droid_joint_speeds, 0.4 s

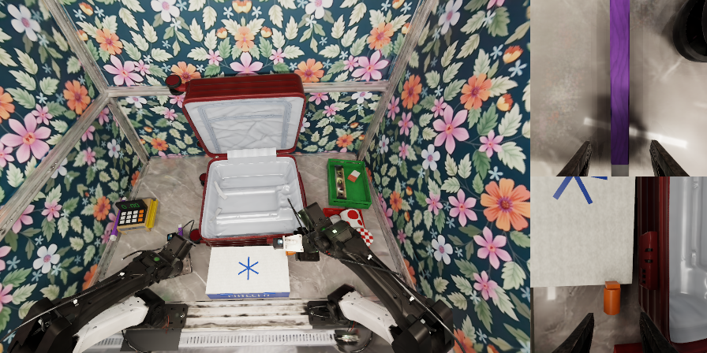R joints 30 56 47 -58 -13 -62, 173 -167 140, 21 38 -90, 97 1 24, 44. L joints -33 54 21 -40 -15 -44, 163 253 19, 34 9 -93, 24 -97 0, 53. Camera -135 -72 897, 64 0 -77, -2 -100 -2

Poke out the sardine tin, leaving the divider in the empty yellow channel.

[0.00, 0.00, 0.00, 0.00, 0.00, 0.00, 0.54, 0.00, -0.01, -0.01, 0.00, 0.01, 0.00, 1.00]
